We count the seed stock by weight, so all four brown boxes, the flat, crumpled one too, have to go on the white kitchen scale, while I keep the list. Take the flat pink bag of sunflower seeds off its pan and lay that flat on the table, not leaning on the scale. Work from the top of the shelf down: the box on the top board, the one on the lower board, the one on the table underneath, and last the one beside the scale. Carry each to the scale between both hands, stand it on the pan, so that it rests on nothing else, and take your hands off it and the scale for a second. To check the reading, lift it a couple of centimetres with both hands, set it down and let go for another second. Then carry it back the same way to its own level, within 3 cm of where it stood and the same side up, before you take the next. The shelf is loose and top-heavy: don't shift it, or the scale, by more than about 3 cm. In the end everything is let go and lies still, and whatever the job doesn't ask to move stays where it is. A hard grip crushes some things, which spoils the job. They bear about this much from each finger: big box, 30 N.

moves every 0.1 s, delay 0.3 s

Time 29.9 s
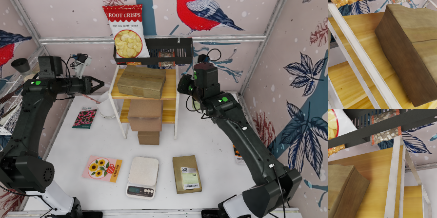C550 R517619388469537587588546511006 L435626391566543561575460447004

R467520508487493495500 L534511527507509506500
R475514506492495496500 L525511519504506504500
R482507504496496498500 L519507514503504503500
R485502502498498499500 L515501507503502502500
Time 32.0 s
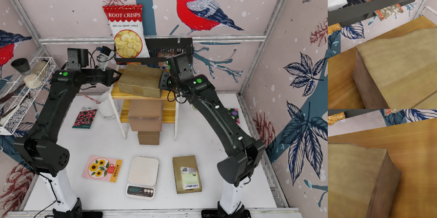C550 R500627396469557576591540508000 L453627405568542560572475436000

R485469433504493507500 L508471419500509497500
R488471428504495507500 L508476413500509498500
R488479427504496507500 L507487410501509499500
R488485431505497507500 L506495413501508500500
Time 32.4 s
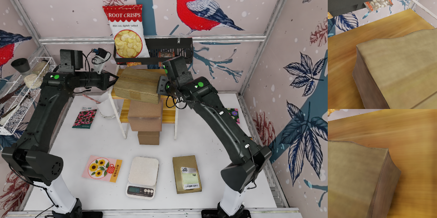C550 R499624383468559574592539509000 L451622393568543559572473436000

R486500442505498507500 L506510424502509501500
R484510452505498508500 L506520435503509501500
R482524464504499508500 L506534449503509501500
R480529474504499508500 L506539459504508501500
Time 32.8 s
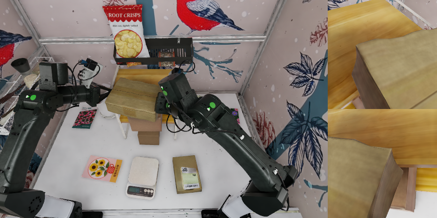C550 R497620357465558574591538513000 L450618367568543559572476435000

R479532482505500510500 L506542468506508500500
R479532486506501511500 L506544473507508500500
R479535489507502513500 L506547477508508500500
R479535492507503514500 L507548480509508500500
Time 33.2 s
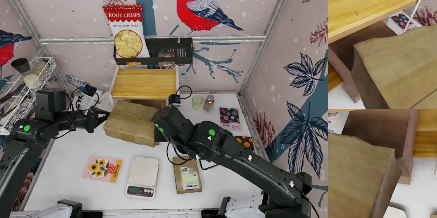C550 R497634341467562571593532515000 L449632351568546557571477433000

R480538496507504515500 L508551484510507501500
R480538498507506516500 L509554487510507501500
R479538501507506517500 L510555491511507501500
R478538503508507518500 L510555495511506500500
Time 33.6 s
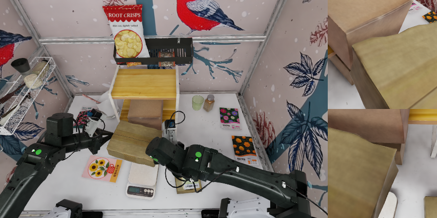C550 R496657333472566570596524515000 L449653342567549555570480432000

R475538506508506519500 L511552499512506499500
R473538508508506520500 L512548501513506498500
R473528511508505520500 L511538503513506497500
R473519513508504520500 L511529504512506496500
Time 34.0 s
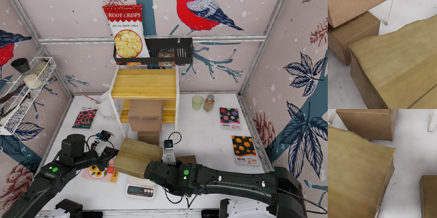C550 R498682328478569569598517513000 L450678337566552554569485429000

R475504514509503520500 L510517504509505495500
R478494513509503518500 L508510502507505496500
R484489513508503514500 L505503502506503497500
R492492511506503509500 L502504501504502499500
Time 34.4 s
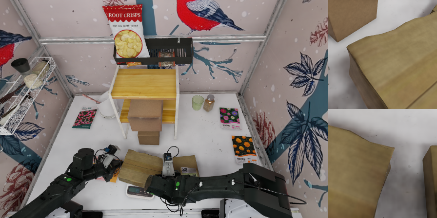C550 R498703326482571569598513511000 L450699335565554553569487428000

R502493509505503506500 L497504496501504499500
R511493507504502504500 L492505492498507500500
R514491506503502505500 L486499497499504499500
R518489505503502505500 L481497502500500499500
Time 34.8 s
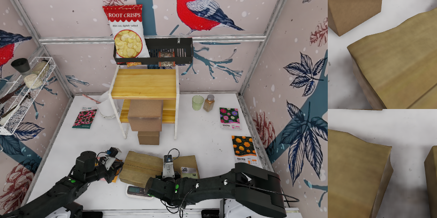C550 R498705328482567572598515511000 L450703336564553555569490429000

R518489507503503502500 L483496506
R518492509504504499500 L485496509502496501500
R519496509504505496500 L487498510502495503500
R520498509504505495500 L487498511502494503500
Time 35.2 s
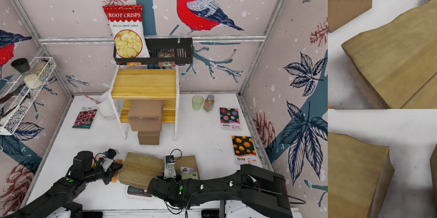C550 R498703326475566571597523512000 L449703334569552550564486425000

R520498510504505495500 L487497511502494503500
R521498510504505495500 L487497511502494503500
R519498508504504495500 L488498511502494503500
R517498507504504495500 L491499508502495502500
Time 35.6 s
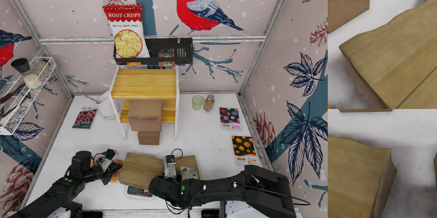C550 R497702326473566571596525513000 L449703334570552549563486424000

R512499505503503496500 L494500505501496502500
R508501503502502496500 L496501504501497502500
R505501502 L497500503
R502500501 L498500502
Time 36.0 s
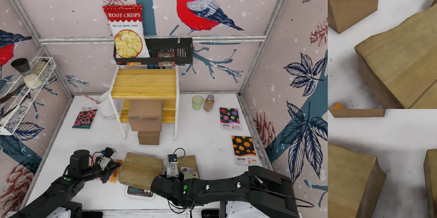C550 R500702328476564573597523511000 L446702335568552551566487426000

hold
hold
hold
hold
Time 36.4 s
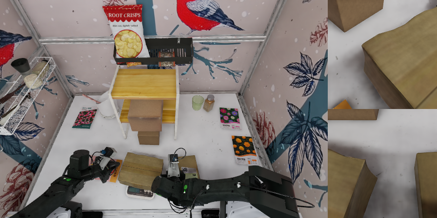C550 R502702328479564574597520510000 L445702336566553553567489427000

R501501497500503500500 L501500497500503500500
R503501494500505500500 L501501493499505500500
R502500489500506500500 L501500491499506500500
R498499486501507500500 L501500488499508499500
R487496488501504501500 L505498492499505498500
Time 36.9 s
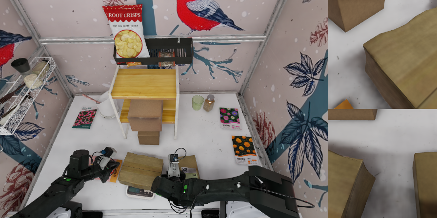C550 R503702328480564574598519509000 L445702336566553553567490427000

R478495492500502503500 L509498495499502498500
R477495498500501503500 L514497496500501497500
R476495500500500504500 L517497497
R478497501 L517499495500501498500
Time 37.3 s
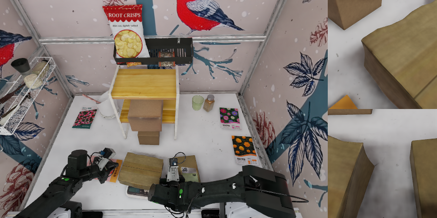C550 R502702324484564575598518506000 L444702335567553552565490425000

R478497501500500503500 L517503492498502498500
R482497501500500503500 L511504493
R481495499500500505500 L509504492498503498500
R481494498499499508500 L509504491497504497500
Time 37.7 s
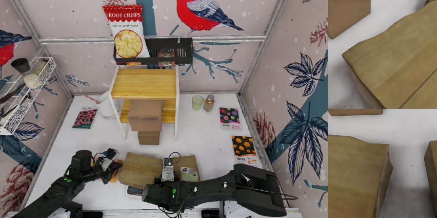C550 R497702325484564575598517506000 L449700334569552551563491423000

R481493498499499508500 L509504491497504497500
R481493498499499508500 L509504491497504497500
R481493498499499508500 L508503491498505497500
R481493498499499508500 L508503490498505497500
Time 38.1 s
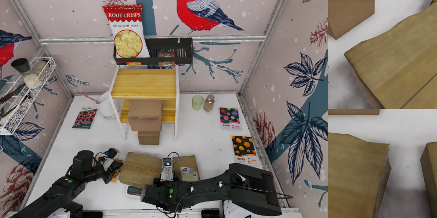C550 R498703325487564576599514505000 L449700335567553553565492425000

R481494498499499508500 L508502491498505497500
R483491498499498508500 L507501487496506498500
R484489497499498508500 L506500484493507499500
R484483497499498509500 L505493483492508498500
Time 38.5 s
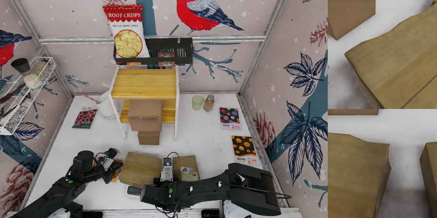C550 R498703325488564576599513504000 L450701335567552553566492425000

R484478497499498509500 L505485482492508498500
R483476497499498511500 L506477488496508497500
R482475497499498512500 L507470495501507495500
R486484497499498510500 L507481497501506495500
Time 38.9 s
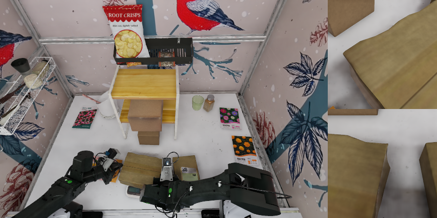C550 R497702325489564576599513504000 L449700334566554552566490426000

R490493498499498507500 L506490497501506496500
R490495498499498506500 L506494496501506497500
R490495497499498506500 L507493496501506497500
R490495497499498506500 L507492496501506497500
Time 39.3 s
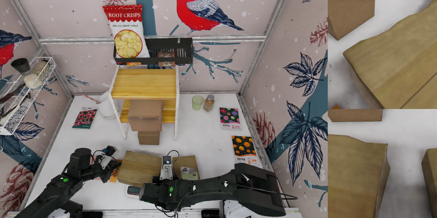C550 R497699325487564576599516504000 L449696334566554552566490426000

R490495497499498506500 L507492496501505497500
R490495497499498506500 L507492496501505497500
R490495498499498506500 L507492496501505497500
R490495498499498506500 L506493496501505497500
R491495498499498506500 L506493496501505497500
R491495498500499506500 L506494496501505497500
R491496498500499505500 L506494496500505497500
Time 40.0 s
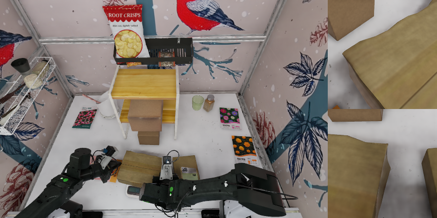C550 R497699325486564576599516504000 L449696334566554551566490426000

R492496499500499505500 L507494496500505497500
R492496499500499505500 L507494496500505497500
R492496499500499505500 L507493496500504497500
R492496499500499505500 L507493496501504497500
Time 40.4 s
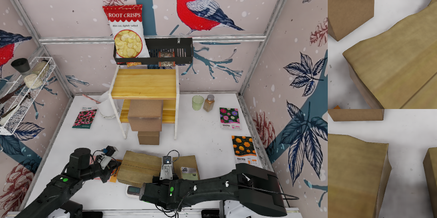C550 R496698325486564575598517504000 L448696334567554551566490425000

R492496499500499505500 L507493496500504497500
R492496499500499505500 L507494496500504497500
R492497499500499505500 L507495496500504497500
R492496499500499505500 L507494496500504497500
R492496499500499505500 L507494496500504497500
R489498501500498506500 L507495499501503496500
R487499502500496507500 L507496502503502496500
R486503505501494508500 L508500505504501495500
R484505508501493509500 L509504506505499495500
R485506510501493509500 L508514503502499496500
R486505510501494508500 L508517502501499497500
R491504508501496506500 L504518499499499499500
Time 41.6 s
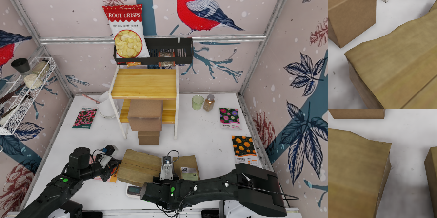C550 R497700325484564575598517507000 L449694335568551554566492425000

R496505506501498503500 L501518497497498501500
R506506503500499499500 L496517494496498503500
R516509501499501495500 L492518493495498504500
R520506499499500496500 L489515491495501503500
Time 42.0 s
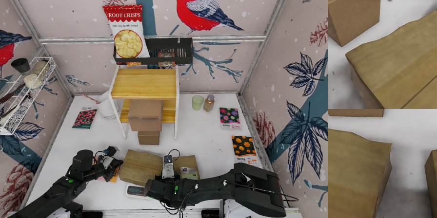C550 R498703328482564575598516509000 L450699337567549556567492427000

R524502497498500497500 L487512490494503502500
R522499497498500499500 L484508495496501501500
R520499497499500499500 L483504502498497502500
R522509497499500494500 L485502506499495503500
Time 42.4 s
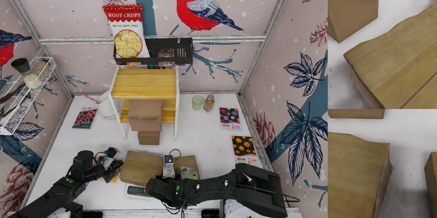C550 R498703328480563575598518510000 L450701336568550553566491425000

R524516498498501490500 L487503507500494504500
R524519499498501488500 L487504508500493505500
R524520499498501487500 L487505508500492505500
R524520498498501487500 L487505508500492505500
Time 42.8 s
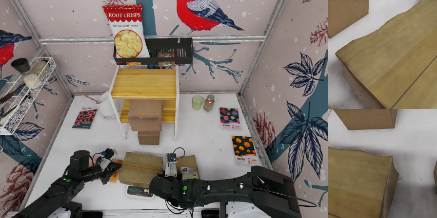C550 R497697328472560575595529512000 L448701334572549548561486422000

R524520498498501487500 L487505508499492505500
R523518499498501488500 L488505508499492505500
R519514499499501490500 L490505507500493505500
R514509500499501492500 L492504506500494504500
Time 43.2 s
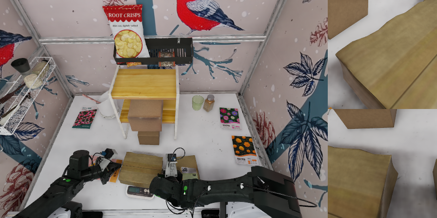C550 R498698327472560575595528512000 L448700334572549548561487422000

R508505500499501495500 L494503505500496503500
R504502500 L496502503500497502500
L498501502
hold
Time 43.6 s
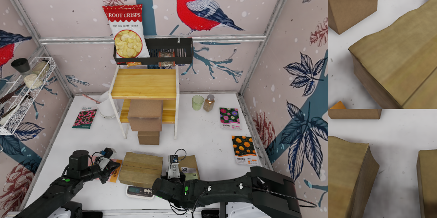C550 R502701327478564574597521512000 L446701335568552552565489425000

R498498501
R498498501
R498497501
R498497501
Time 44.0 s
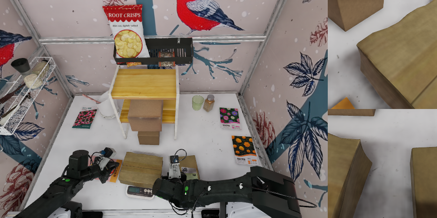C550 R504702327480565574598518511000 L445702336566553553567490427000

R498497501
R498497501
R498498501
R498498501
R499499501
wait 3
R497499500501501502500 L500500497499501499500
R495499499500503503500 L499501495
R488498499500502503500 L503500496499499499500
R481497499500501503500 L505499498500498499500
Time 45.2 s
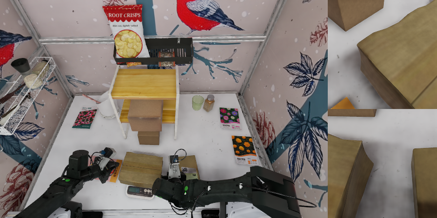C550 R503702327480564574598518511000 L445702336566553553567490427000

R480497499 L509500497
R481498499500499502500 L511502498
R483498500 L513503496500499500500
R484499500 L513505495499500501500
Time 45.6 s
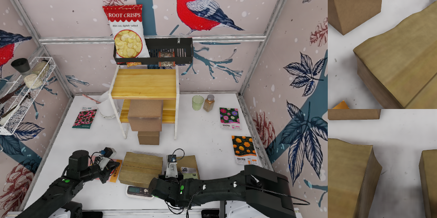C550 R499701327480564574597521508000 L446700335567551553567489426000

R483498498500498503500 L511505493
R482496497499497506500 L509504492499503499500
R481494495498496508500 L508502492500505497500
R480494495498496508500 L508503491499505497500
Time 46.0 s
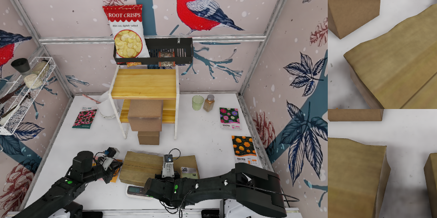C550 R498702329484564576598517507000 L449700335565552555569491428000

R480494495498496508500 L508503491499505498500
R481494495498496508500 L508503491499505498500
R481494495498496508500 L508503491499505498500
R481494496498497508500 L507503491499505498500
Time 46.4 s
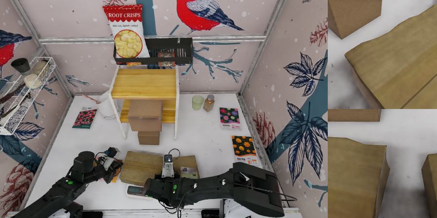C550 R498702329485563576599516507000 L450700336564552556570491429000

R481492496498497508500 L507501489497506498500
R481490496498496508500 L507500486495507499500
R479482495497496509500 L508493482493509499500
R478475495497495510500 L508485478490511498500
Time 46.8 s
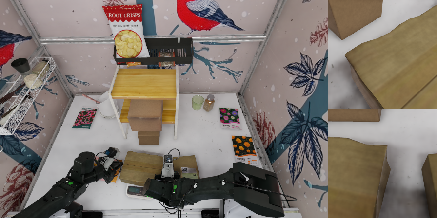C550 R498702329485563576599516507000 L450700336564552557570491429000

R483463495498495509500 L507471481491510497500
R488454496499495509500 L506460484494510496500
R490442498499494508500 L507449486495510494500
R491436499499493506500 L507444487494509493500
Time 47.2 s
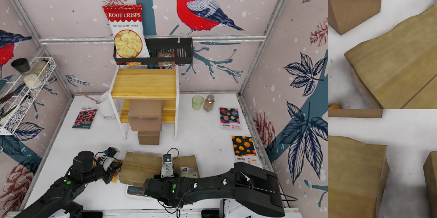C550 R497701328484566574599515508000 L449698334563555555570489430000

R490428503499492507500 L508434489493508492500
R489423505500492507500 L509426491493509491500
R489421508500491508500 L510425494492508490500
R489422509500491509500 L510428496492508490500
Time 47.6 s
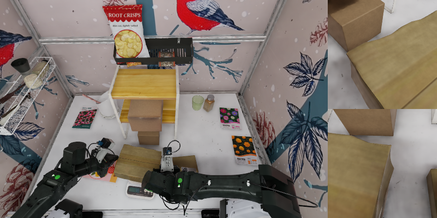C550 R495684328478565573597521510000 L447680336564552556571488430000

R490426511499491509500 L512434496491508491500
R490430511499490508500 L513438498490508491500
R490436513498490507500 L515442501490508491500
R488442515498490506500 L515446504491508492500
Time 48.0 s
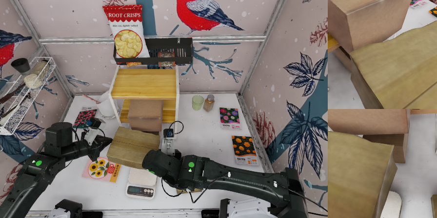C550 R494658333471561574595529513000 L447653341565547559572487432000

R486452520498490505500 L515451509491508492500
R484458523497489505500 L516454513491508493500
R483464532498489506500 L517463522492509493500
R481468540499489507500 L519466528493509492500
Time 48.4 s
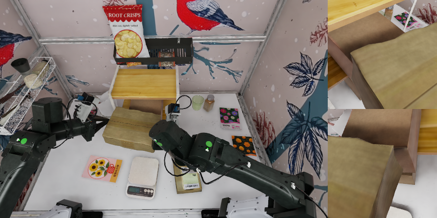C550 R495634340465556575592537515000 L448630349567544560572483433000

R480480553500489506500 L520479541494509492500
R479489563500489506500 L522488552495510492500
R479503570500490505500 L522502558495510493500
R479510573501491505500 L522509561497509493500
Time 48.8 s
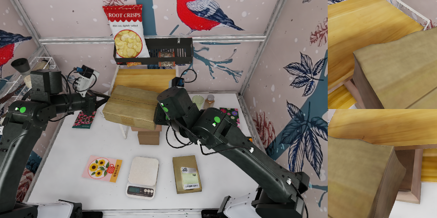C550 R497619353463553576590541515000 L449616363567542561572480434000

R480514564501491504500 L522513552498509494500
R481513556502491504500 L521513544499509494500
R480511543504491505500 L521512532501510495500
R479510534505491506500 L521513523503510495500
